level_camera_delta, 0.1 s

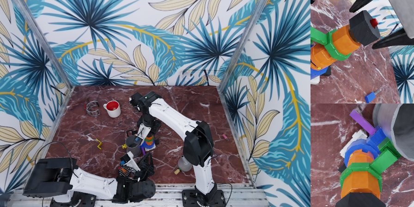R -22 723 385, -1 100 -2, -88 0 47, 57. L -24 738 267, 27 20 94, 58 -81 1, 23. Camera 883, 1 78 62, 100 -1 0

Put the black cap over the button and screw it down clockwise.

R500500500500500500501 L500500500500500500501
